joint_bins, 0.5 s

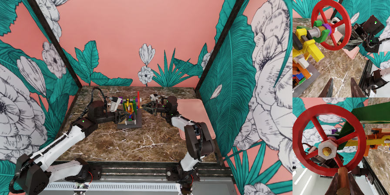R joints 15 96 51 45 -71 89, 339 -50 244, 7 100 0, -1 0 -100, 16. L joints -29 67 50 -7 33 -23, 275 47 260, 40 -85 -33, -64 -52 56, 31. Camera -122 -60 910, 63 -1 -78, 1 -100 2

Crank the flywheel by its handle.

125 162 159 124 124 128 43 128 128 128 128 128 128 82
